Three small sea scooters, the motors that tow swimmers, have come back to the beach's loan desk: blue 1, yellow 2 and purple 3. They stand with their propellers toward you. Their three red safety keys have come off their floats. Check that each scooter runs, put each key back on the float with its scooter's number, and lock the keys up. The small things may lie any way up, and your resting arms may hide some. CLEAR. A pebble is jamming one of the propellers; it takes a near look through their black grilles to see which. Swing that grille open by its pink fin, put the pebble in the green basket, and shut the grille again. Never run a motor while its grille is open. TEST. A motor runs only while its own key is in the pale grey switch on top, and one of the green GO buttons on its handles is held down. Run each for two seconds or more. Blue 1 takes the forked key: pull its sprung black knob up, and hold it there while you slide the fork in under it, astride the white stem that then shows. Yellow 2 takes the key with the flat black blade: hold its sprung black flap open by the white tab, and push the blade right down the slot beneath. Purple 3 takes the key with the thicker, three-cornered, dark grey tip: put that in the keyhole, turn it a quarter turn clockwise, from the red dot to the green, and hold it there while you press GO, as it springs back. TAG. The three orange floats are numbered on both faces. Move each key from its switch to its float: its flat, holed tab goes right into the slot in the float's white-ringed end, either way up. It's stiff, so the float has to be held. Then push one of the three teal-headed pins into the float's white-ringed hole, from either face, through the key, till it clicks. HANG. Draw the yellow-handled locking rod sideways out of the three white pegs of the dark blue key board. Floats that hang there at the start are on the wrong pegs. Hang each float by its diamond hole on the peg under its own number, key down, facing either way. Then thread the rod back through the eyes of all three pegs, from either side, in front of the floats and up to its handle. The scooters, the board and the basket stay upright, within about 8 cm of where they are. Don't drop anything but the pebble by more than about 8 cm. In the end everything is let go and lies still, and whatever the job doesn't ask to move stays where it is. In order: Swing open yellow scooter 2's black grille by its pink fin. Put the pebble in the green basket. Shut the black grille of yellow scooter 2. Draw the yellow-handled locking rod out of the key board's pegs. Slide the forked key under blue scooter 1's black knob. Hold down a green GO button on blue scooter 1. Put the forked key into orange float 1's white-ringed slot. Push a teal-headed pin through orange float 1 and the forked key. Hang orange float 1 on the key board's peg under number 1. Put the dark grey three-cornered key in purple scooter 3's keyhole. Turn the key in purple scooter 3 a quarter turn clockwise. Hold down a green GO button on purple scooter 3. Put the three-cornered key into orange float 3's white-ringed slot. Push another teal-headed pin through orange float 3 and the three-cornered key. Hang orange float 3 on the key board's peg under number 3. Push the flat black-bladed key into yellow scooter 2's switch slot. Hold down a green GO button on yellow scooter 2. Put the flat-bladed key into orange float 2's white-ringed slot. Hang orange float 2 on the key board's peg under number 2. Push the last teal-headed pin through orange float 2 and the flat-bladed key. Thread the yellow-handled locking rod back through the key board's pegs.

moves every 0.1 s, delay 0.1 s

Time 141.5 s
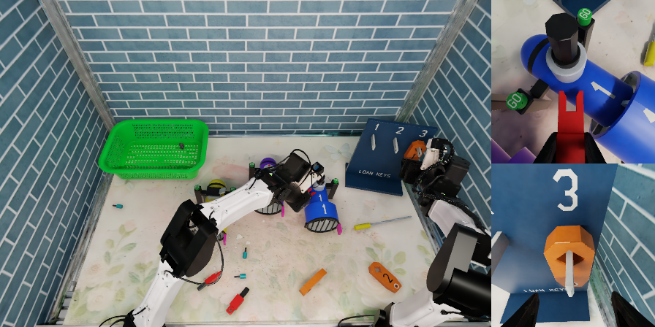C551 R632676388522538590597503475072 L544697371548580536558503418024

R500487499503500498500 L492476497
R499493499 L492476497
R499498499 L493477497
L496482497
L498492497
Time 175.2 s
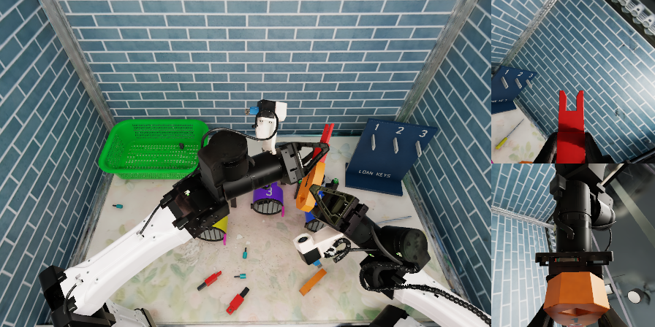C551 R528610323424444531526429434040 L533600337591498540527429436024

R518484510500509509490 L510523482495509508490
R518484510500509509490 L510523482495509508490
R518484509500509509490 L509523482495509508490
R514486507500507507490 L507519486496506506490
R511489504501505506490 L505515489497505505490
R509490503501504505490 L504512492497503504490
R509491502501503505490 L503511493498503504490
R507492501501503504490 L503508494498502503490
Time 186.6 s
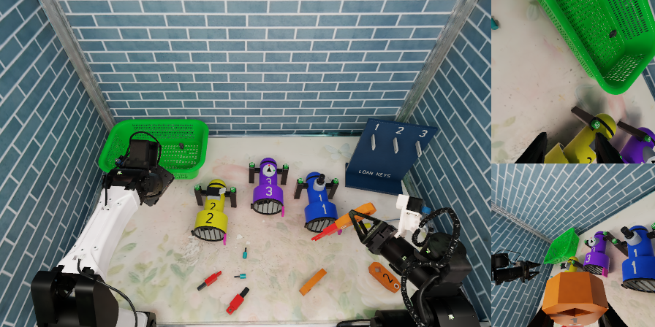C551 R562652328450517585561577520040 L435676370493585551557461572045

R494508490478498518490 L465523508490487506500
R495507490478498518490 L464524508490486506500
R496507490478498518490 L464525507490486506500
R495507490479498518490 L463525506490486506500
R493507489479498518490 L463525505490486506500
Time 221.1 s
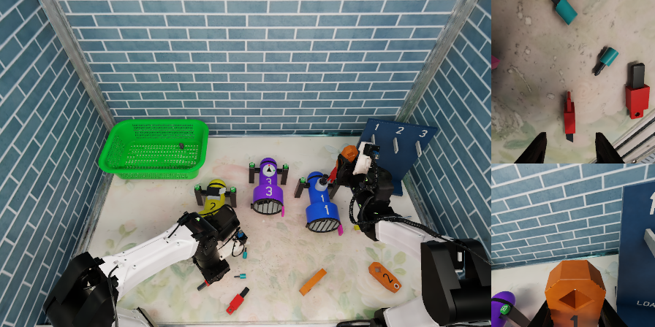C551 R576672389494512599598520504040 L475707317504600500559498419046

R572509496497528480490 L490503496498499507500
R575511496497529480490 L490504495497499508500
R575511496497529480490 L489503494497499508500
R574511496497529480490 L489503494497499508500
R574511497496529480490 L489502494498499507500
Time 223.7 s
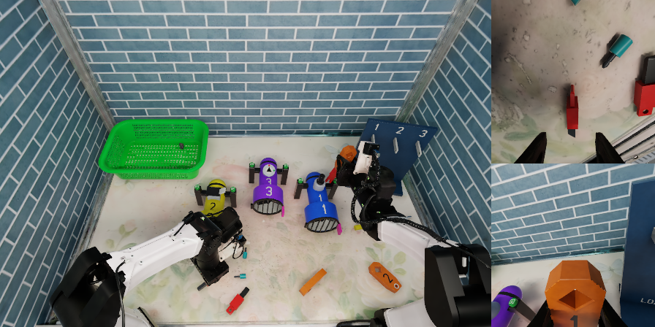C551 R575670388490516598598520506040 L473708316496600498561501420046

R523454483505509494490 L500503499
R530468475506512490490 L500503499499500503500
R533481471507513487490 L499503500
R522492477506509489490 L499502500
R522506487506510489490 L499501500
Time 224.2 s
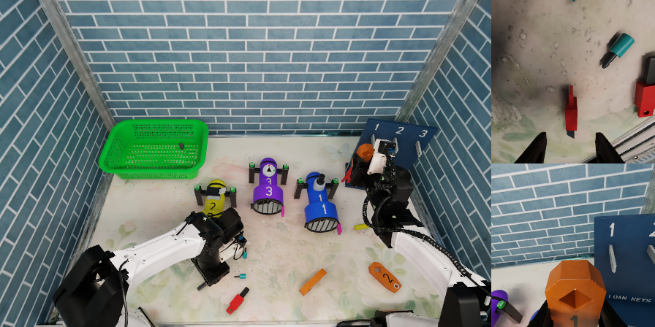C551 R584662379504516599599510495040 L473709315494600497561501420046

R525509496508512489490 L499501500500500503500
R521501500510510492490
R523498511510510495490 L500501500
R522490520511509497490 L499501500
R523489523511509499490
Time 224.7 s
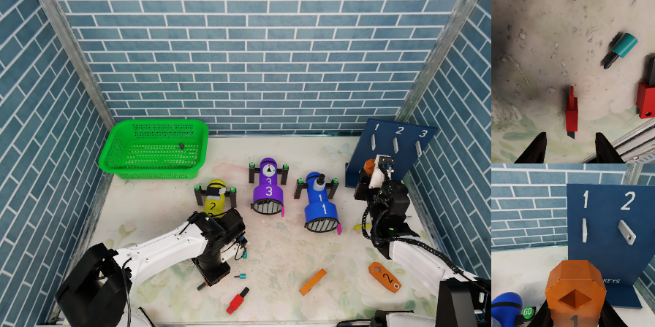C551 R592674377518520596598497482040 L473709315492600498561503420046

R515483518511506500490
R510473520513504501490 L500501499
R508467522514503501490 L500501499500501501500
R508470524513503501490
R507475521512503501490 L500501500
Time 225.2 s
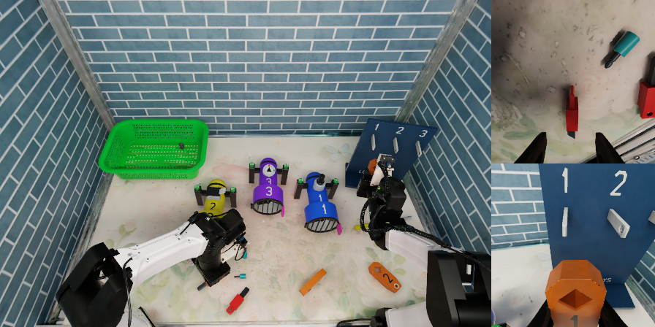C551 R598679382526521594597495474040 L473709315491600498560503420046

R504476516511502501490
R502474515511501501490 L500501500
R502471516512500502490
R502471518512500502490 L500501500500500501500
R502473518512499502490
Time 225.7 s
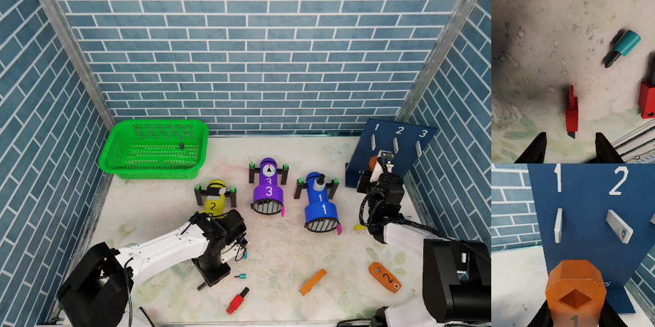C551 R600680385529521593596494472040 L472709315491600498560504420046

R500474518511499501490
R499473515511498501490
R497472513511498501490
R497472511511498502490
R497474510511498502490
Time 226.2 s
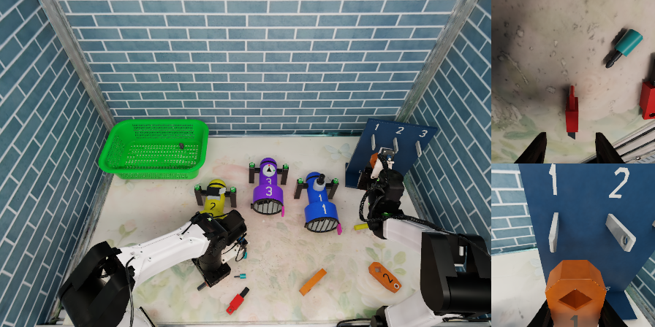C551 R601680388529521593596495471040 L472710315490599497560504420046

R497474510511498502490
R497475510511498501490
R497477509510498501490
R498482506508499501490
R499489503505499501490
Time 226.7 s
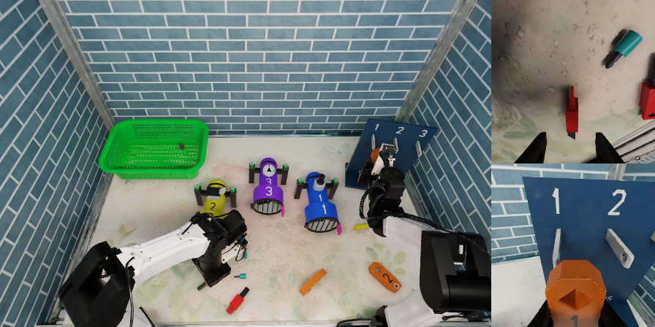C551 R601676390529515595596496472040 L473710315490599498560504420046

R499495501
hold
hold
R500502499
R500502499
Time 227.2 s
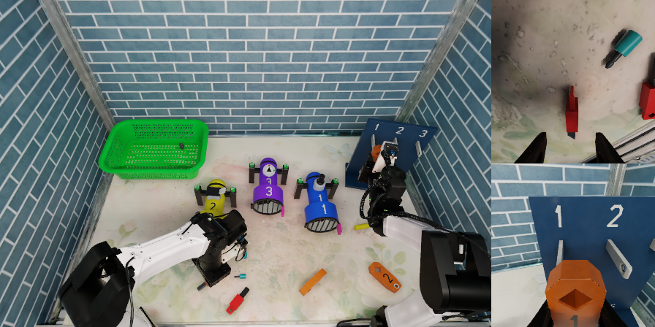C551 R601673391528511595596498472040 L472710315490599498560504420046

R500502499
R500502499
R500502499
R500502499
R500502499
R500502499
R500502500
R500502500
R500502500
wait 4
R496501501499499500490
R494502501499498501490
R491502502499497501490
R493501502499497501490
R490501503499496502490
R488501503499496502490
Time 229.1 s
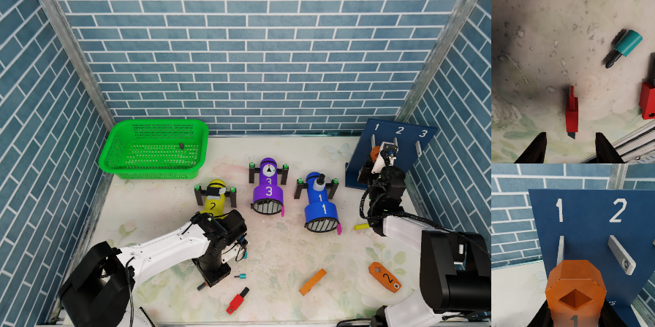C551 R600675390527514595596498473040 L472710315490599498560504420046

R488500504499496502490
R490498504500497502490
R493497503
R495496503
R495497503
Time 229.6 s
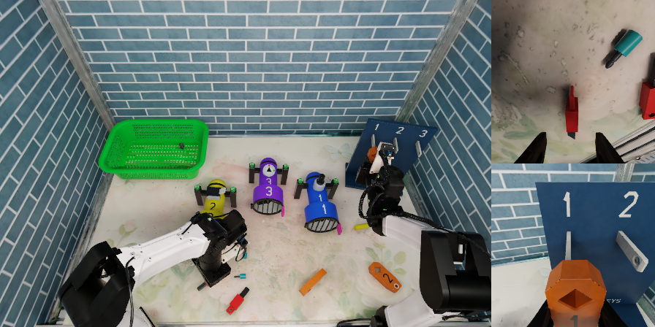C551 R599676391524516596597499475040 L472710315490599498560504420046

R495496503
R495497502
R497498501
hold
hold
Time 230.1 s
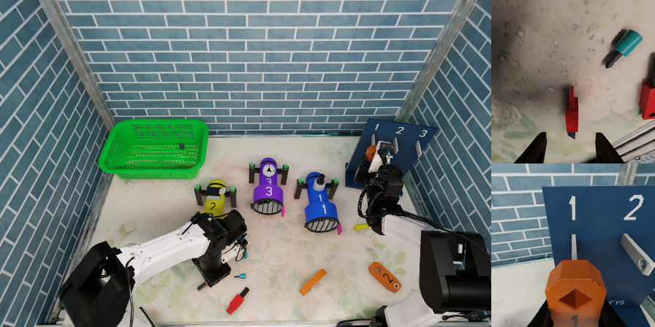C551 R597675391523515596597500477040 L472710315490599498560504420046

hold
R501498502
R501497504501500500490
R502497505
R502499504
R502499502
R503499501
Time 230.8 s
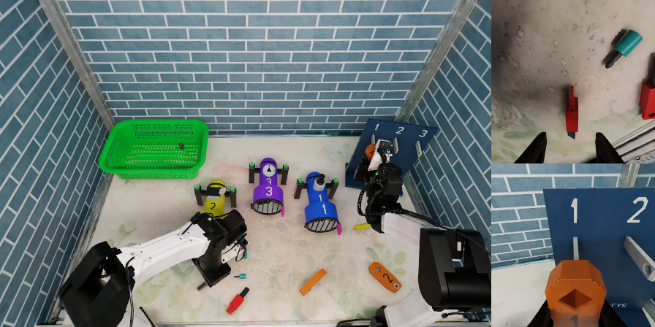C551 R597675393523515596597500477040 L472710315490599498560504420046

R503498500
R503498500
R503498500
R502498500
R501498500
R501498500
R501498500
R501498500
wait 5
R501499503
R502499506
R502500508
R502503508
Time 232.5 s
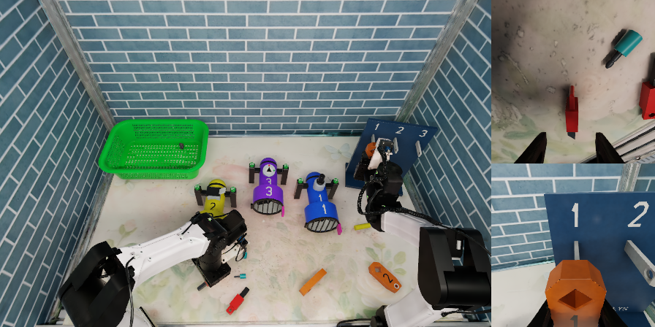C551 R597674394523514596597501477040 L472710315490599498560504420046

R501501509
R501500508
R502500508
R501500508
R501501508
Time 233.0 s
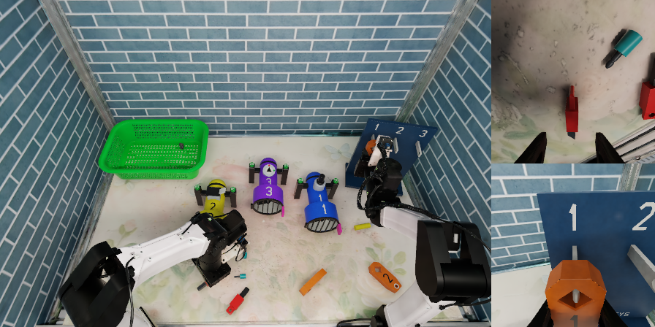C551 R598674397523514596597501477040 L472710315490599498560504420046

R500501508
R501501509
R501501508
R501501509
R501501508
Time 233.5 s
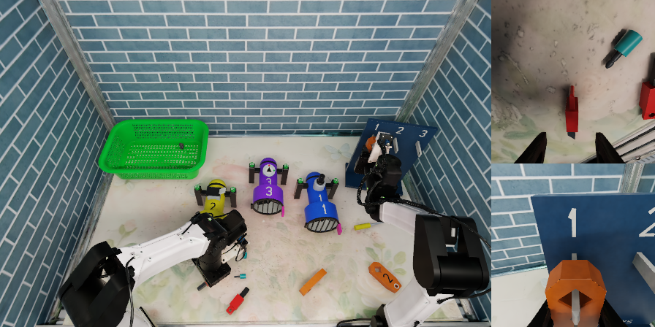C551 R599674400523514596597501477040 L472710315490599498560504420046

R501501508
R500502505
R500502503
R500502501
R500502501
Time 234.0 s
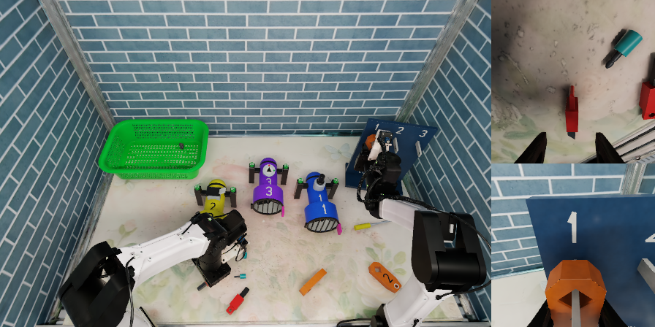C551 R600674403523514596597501477040 L472710315490599498560504420046

hold
R499502501
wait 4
R499501500499500499518 L500506499
R499501500499500499518 L500511499499500500500
R500501500499500499516 L500516498
R501504498 L499520497
R497504486 L499521498
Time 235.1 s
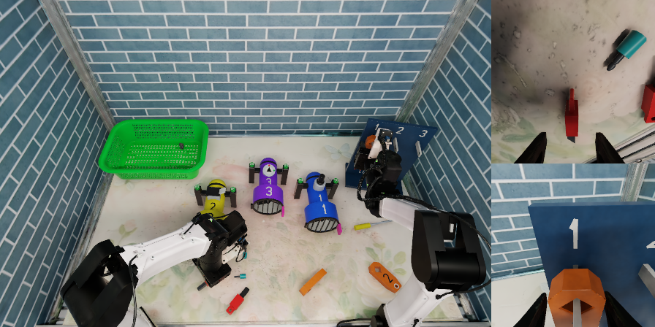C551 R600673403523513597597501477056 L472712315489599497560504420046

R493502475498499500500 L500520499
R495499464495496500500 L501520500
R497491460493493500500 L501520500
R499488458489489499500 L501515500
R501496455484486499500 L501510500
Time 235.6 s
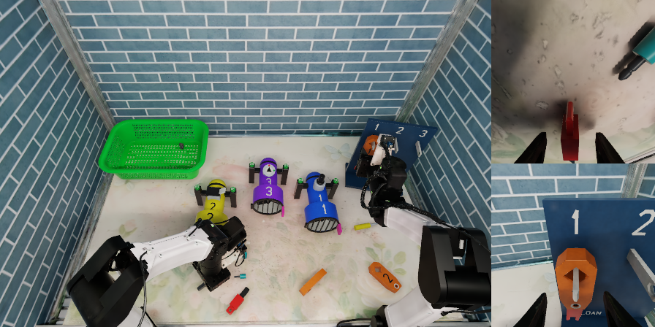C551 R598671394518516597598500481056 L472718314489599496560504420046

R500509451478484498500 L501506500
R495519448475483499500 L500505499
R491524457477485500500 L499505498
R489522456479486500500 L499505498
R489518454480486500500 L499504498
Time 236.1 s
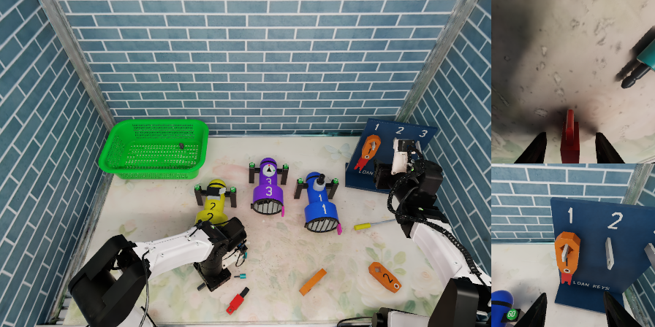C551 R601666378505532595600496496056 L472719314489599497560504420046

R491511456483487499500 L500502499
R489505453485487499500
R487505452484487499500
R486508451484487500500
R486508449484487500500
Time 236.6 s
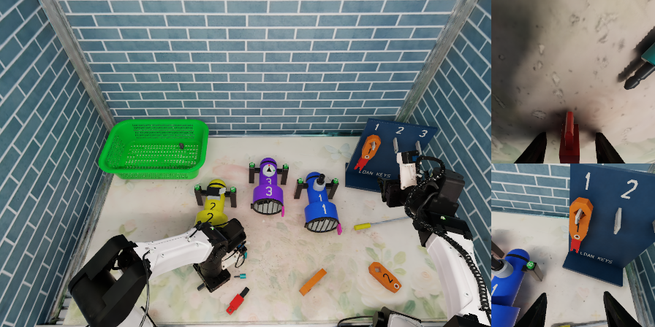C551 R600666361493549587599494512056 L472720314490599497560504420046

R485510449485487501500
R485511451485488501500
R485510462488490502500
R485508466490491502500
R487507469491492502500
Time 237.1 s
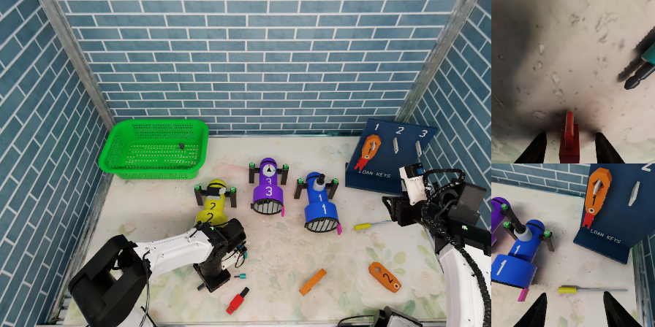C551 R598666349485560579597495522056 L472720314490599497560504420046

R489504471492494502500
R489501475494494502500
R489502478495495503500
R490503480495495503500
R491502481495496503500
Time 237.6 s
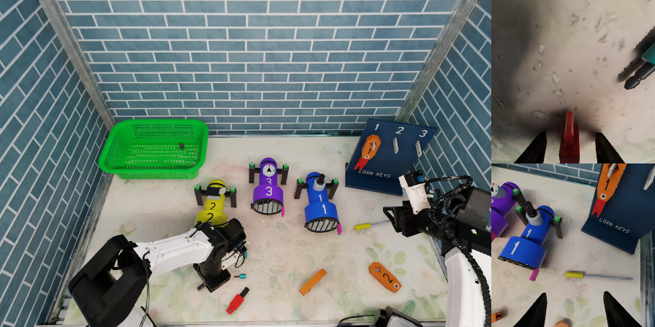C551 R597667341481565574596497527056 L472720314490599497560504420046

R491501482496496502500
R491500483497496502500
R491501485497496502500
R491501488497497503500
R492500491498498503500
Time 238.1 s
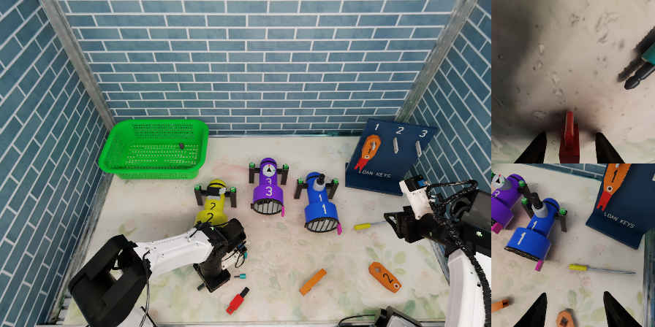C551 R596667338479567571595498530056 L472720314490599497560504420046

R493501492498499503500
R493500493499499503500
R494500493
R495500495
R496501496
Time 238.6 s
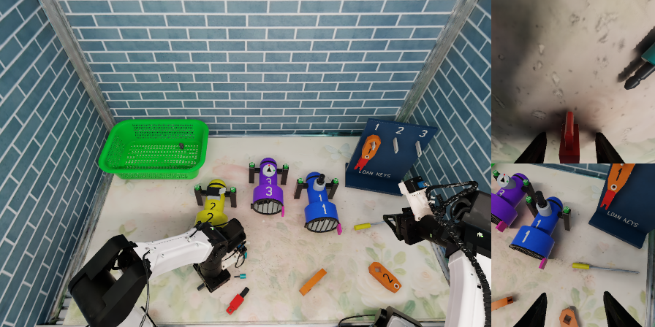C551 R595667336477567570595499531056 L472720314490599497560504420046

R498501498
R499501499
hold
hold
hold
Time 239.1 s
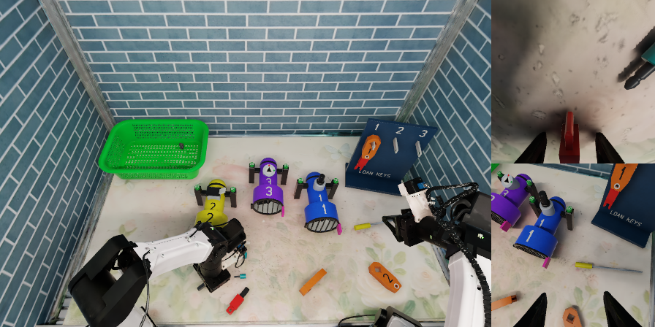C551 R594667335476567570595501532056 L472720314490599497560504420046

R495501507499497500460 L500500500499500500460
R489502514499493500460 L500500500499500500460
R486502520498491500463 L501500500499500500475
R485500524499491499483 L501500500499500500488
R486498526500492499500 L501500500499500500488
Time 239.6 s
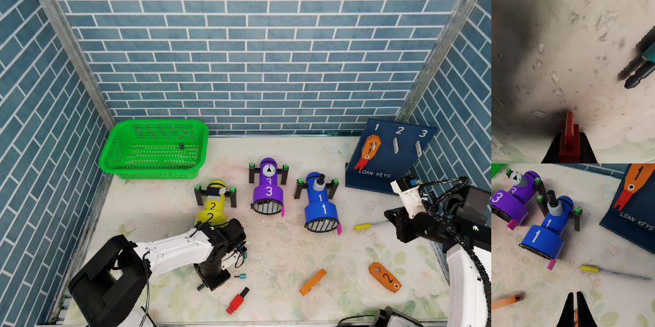C551 R591668339469569566592503539002 L472720314489599497560504420013

R487498526500494498500 L501500500500500500488
R488499527500495498500 L502494501
R488500528500495498500 L502489501
R487500529500496498500 L505479503500500498490
R487500529500496497500 L509471506502501496490
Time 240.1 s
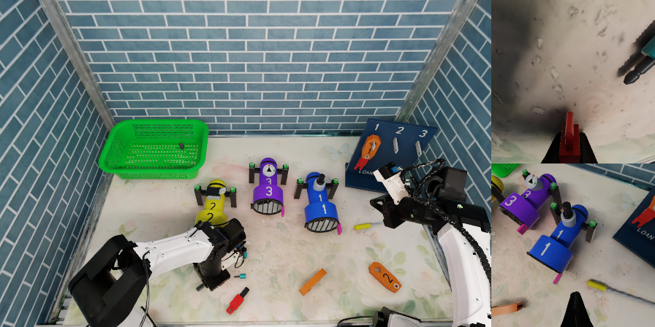C551 R584668348461570560586505551000 L471719314488599496560504420013

R487500528500497497500 L521471514504503491490
R488499527501497497500 L530474520506504486490
R492500522 L528481518506504487490
R492500521501499498500 L532485521506505485490
R491500521500499498500 L537486525508506482490
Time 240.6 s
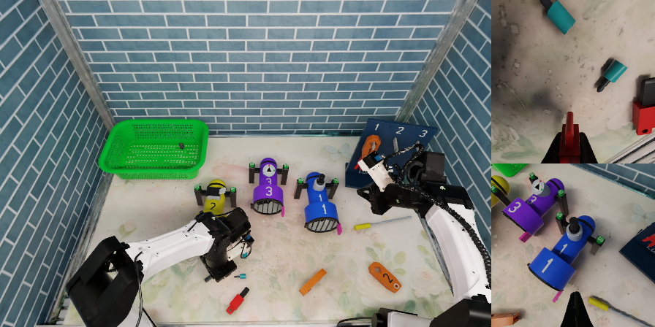C551 R578669356457571556582504557000 L478712318498600498558500418013

R491500521500499498500 L539486528508506481490
R489501522500498497500 L542486532509506479490
R488502523500498497500 L543485534510506477490
R490502520 L538486530509506480490
R489502522501499498500 L539481532510507478490
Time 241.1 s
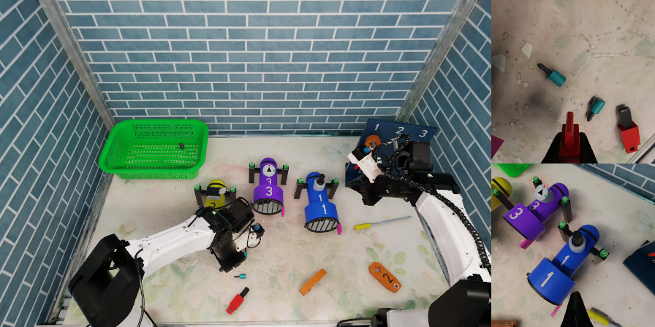C551 R573669363455571553579504562000 L489709325517599503552494414013

R488503523501499498500 L542477536511508475490
R490501520 L534480531510506479490
R489502522501499498500 L534477532511507477490
R487503523501498498500 L535473533513508475490
R483503527501497498500 L536467538515510472490
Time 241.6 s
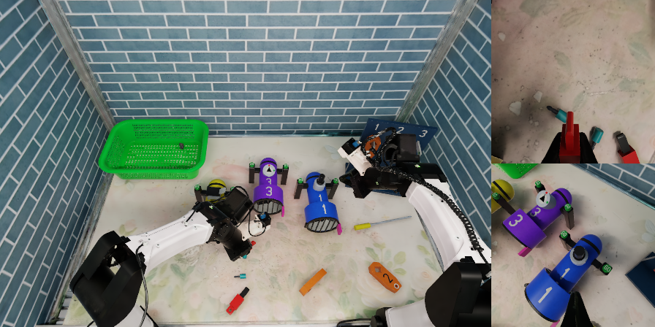C551 R568670368453572551576503565000 L498705332537593507544489411013

R481506528500497498500 L536463540516511471490
R481506527500497498500 L534459540518512471490
R481506527500497498500 L533455539519513471490
R481507527500497497500 L530450539521513471490
R481508526500498497500 L528446539522514471490
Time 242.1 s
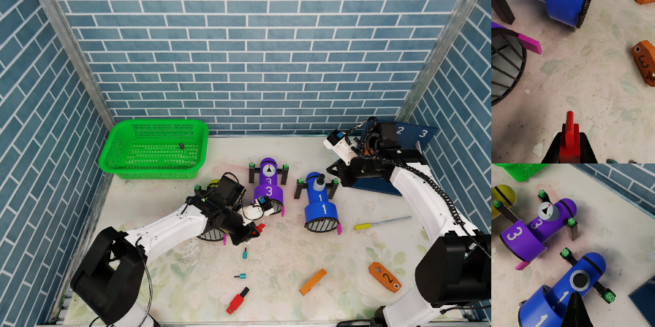C551 R560671379449572547571503571000 L507697344564575513531490405013

R481510525500497497500 L526444540523514471490
R481512524499497497500 L525443539524514472490
R481513524499497497500 L524443539525515473490
R480514523499497497500 L522443539526515474490
R486513515499498497500 L517452529522512480490
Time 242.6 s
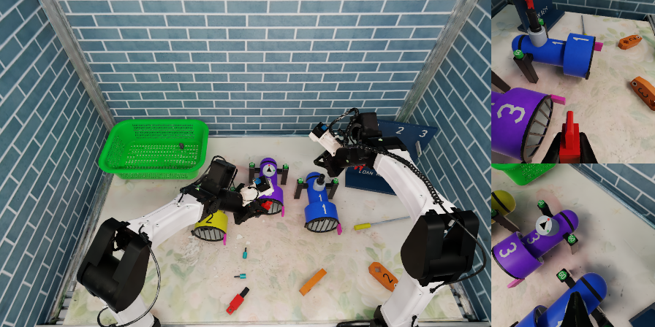C551 R553673387448573544567503574000 L513686356582555515519499402013

R486514514499498497500 L516455530522512480490
R486515515498498496500 L516456532523513480490
R488513514499498496500 L513463529520510483490
R485517514498498496500 L510467534521511483490
R484520513497497495500 L509470537523512482490
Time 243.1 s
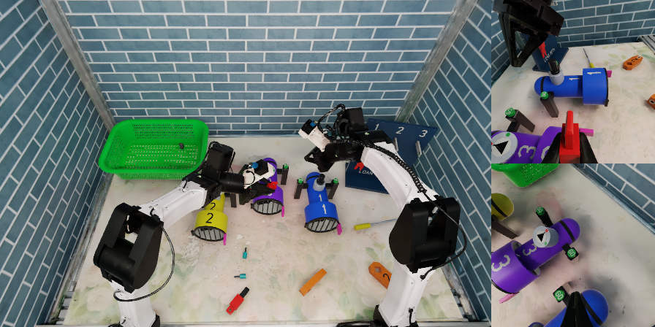C551 R548676392447574542564503577000 L518677368592536513509513401013

R487516512498498496500 L508472532520511484490
R486519511498498495500 L503483532521511484490
R487521509498498494500 L500488529521512485490
R488519510498498495500 L501488529521511486490
R487521510498498495500 L497494524519509488490
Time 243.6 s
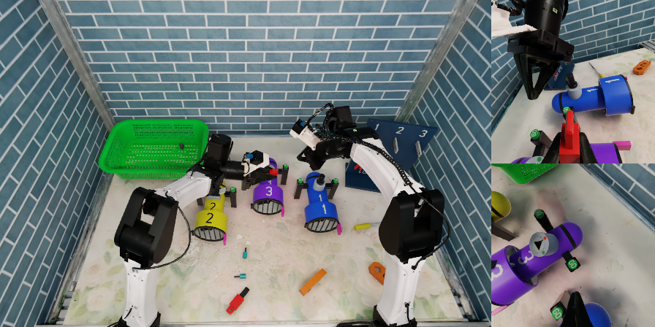C551 R543680397447575539561502579000 L520678381598520506501526403013

R488521508497498494500 L497494517517508490490
R489520507498498494500 L497494514516507491490
R490518506498499495500 L497494513515506492490
R491519504498499495500 L497494511512504493490
R492518505498499495500 L498493509511503495490
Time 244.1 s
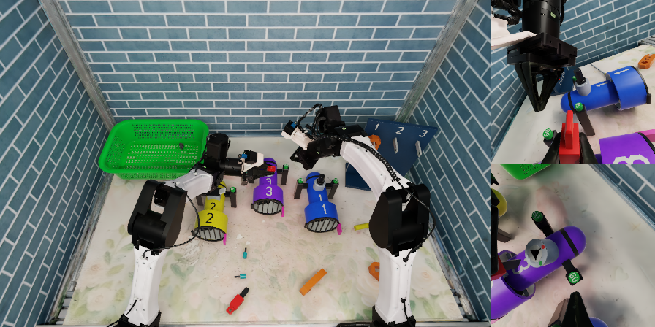C551 R538683399448578536558502581000 L519682387599512501497534406013

R492518505498499495500 L498493508510502496490
R492518504498499495500 L498493508509501496490
R493518503498499495500 L498495508508501496490
R493518504498499495500 L498498508508501497490
R494516503499500496500 L498496508507501497490
